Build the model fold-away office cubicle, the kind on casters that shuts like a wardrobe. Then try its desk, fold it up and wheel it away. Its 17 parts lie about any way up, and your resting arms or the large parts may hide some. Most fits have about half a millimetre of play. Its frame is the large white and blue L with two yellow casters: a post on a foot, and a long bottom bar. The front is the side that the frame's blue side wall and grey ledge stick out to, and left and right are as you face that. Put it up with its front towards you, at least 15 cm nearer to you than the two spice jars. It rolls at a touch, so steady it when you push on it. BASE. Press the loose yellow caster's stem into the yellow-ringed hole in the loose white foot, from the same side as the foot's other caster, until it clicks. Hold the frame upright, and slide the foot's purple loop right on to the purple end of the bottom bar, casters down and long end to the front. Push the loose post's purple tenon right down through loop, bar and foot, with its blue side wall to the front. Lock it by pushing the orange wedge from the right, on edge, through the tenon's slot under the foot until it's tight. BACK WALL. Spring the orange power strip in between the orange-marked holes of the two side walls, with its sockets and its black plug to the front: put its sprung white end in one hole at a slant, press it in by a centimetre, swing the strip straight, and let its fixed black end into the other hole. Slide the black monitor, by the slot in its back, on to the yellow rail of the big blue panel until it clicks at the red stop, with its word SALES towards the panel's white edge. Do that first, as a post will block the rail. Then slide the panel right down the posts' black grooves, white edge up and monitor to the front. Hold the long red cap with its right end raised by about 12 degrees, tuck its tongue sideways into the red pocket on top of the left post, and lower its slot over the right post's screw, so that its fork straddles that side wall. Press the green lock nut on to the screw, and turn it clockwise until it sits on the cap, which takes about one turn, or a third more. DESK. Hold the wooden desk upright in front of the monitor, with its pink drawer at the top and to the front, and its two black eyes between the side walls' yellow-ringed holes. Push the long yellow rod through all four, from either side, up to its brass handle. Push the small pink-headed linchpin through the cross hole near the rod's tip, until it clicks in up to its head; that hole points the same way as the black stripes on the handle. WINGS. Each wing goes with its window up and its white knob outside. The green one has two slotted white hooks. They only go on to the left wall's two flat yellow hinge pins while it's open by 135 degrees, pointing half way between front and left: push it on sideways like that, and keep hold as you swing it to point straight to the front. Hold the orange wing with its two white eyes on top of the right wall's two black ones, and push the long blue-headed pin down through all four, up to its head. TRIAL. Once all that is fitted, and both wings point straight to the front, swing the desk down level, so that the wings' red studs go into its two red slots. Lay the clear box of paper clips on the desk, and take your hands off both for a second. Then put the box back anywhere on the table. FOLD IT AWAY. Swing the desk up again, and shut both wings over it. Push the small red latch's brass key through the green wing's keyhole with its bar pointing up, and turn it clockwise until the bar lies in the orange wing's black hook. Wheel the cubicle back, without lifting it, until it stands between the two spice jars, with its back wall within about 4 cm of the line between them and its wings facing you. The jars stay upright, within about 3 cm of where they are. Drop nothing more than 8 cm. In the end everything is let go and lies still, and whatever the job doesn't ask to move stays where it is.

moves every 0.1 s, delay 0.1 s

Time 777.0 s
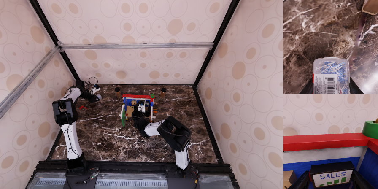C551 R499681378519509598598500481069 L395712411536584540575500433049

R499501498500498500508
hold
hold
R499501499499499500506
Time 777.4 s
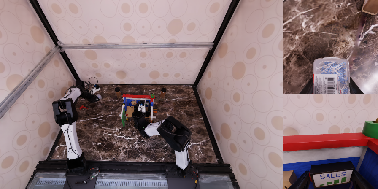C551 R499681378518508598598500482069 L395712411536584540575500433049

hold
hold
hold
hold
hold
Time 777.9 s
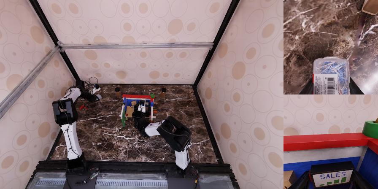C551 R499681378518509598598500482069 L395712411536584540575500433049

hold
hold
hold
hold
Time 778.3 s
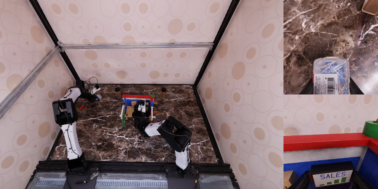C551 R499681378517509598598500483069 L395712411536584540575500433049

hold
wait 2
R501501500500501500514
R501501500500501500505
hold
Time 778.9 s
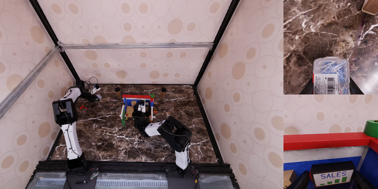C551 R498682378515510598599500485078 L395712411536584540575500433049

R503498500501502500495
R503497500
R502497500
R502497500
R502494500
R502492500
R502489500
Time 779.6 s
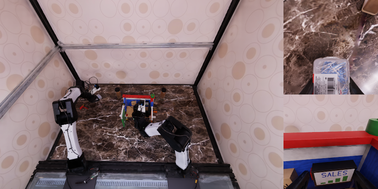C551 R499682378516510598599499484074 L395712411536584540575500433049

R502486499
R502484499
R502482500
R501486500
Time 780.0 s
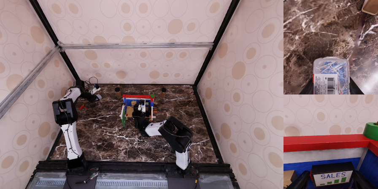C551 R499680378516510598599499484074 L395712411536584540575500433049

R501489501
R500490501
R500490501
R500490501
R500490501
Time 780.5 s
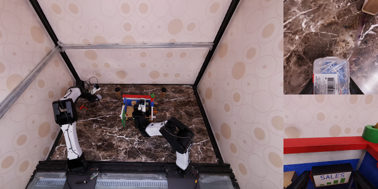C551 R499680378516511598599499484074 L395712411536584540575500433049

R500490501
R500491501
R500493501
R500497501
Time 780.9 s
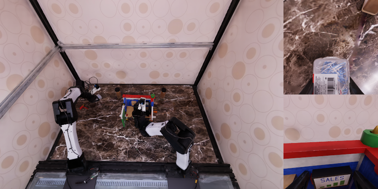C551 R499677378517510598599500483073 L395712411536584540575500433049

hold
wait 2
R500500500500500500495
R500500500500500500495
R500500500500499500495
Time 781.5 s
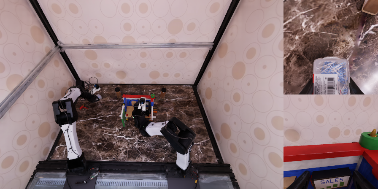C551 R499677378517509598598500482069 L395712411536584540575500433049

R500500500500499500495
R500500500500499500495
R499500500500499501495
R499500500500499501495
